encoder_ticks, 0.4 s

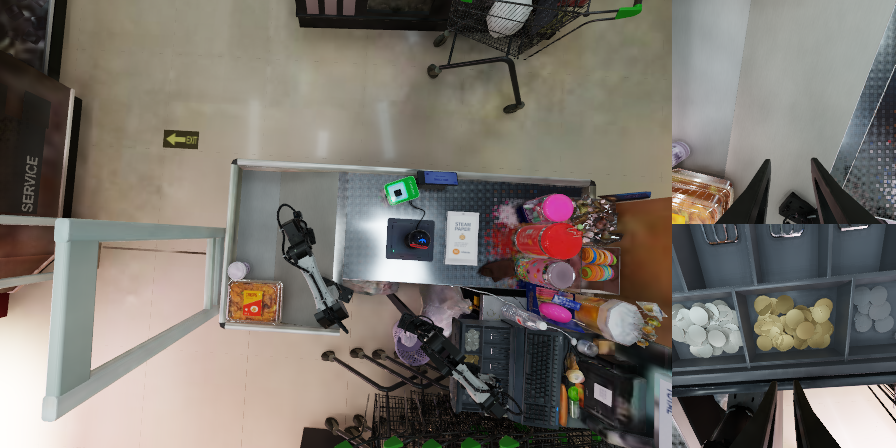R joints -113 65 51 -67 -7 -38, -59 -422 122, 5 -18 -98, -96 -26 0, 16. L joints 51 82 70 -64 4 15, 195 452 141, 20 14 -97, 57 -82 0, 40. Camera 248 322 1308, 4 1 -100, 40 -92 0
764,2792,2626,1289,1971,1621,16,2626,2985,2846,1320,2095,2224,40

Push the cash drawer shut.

530,2811,2605,1286,1896,1241,4,2626,2985,2846,1320,2095,2224,40
